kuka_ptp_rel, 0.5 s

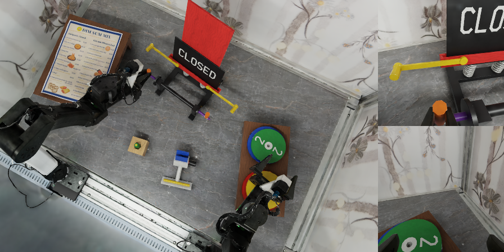R joints -3 75 12 62 9 4, 350 -355 173, 97 -24 -7, -24 -97 -4, 95. L joints -13 105 37 48 5 1, 446 183 102, 88 -32 -34, -34 -94 1, 14. Camera 203 -118 1022, 16 9 -98, 46 -89 -1

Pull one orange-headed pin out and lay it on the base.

L: PTP_REL {A1 -0.08, A2 -2.84, A3 0.77, A4 -3.47, A5 -0.03, A6 -0.13}
L: GRIP(0.0)
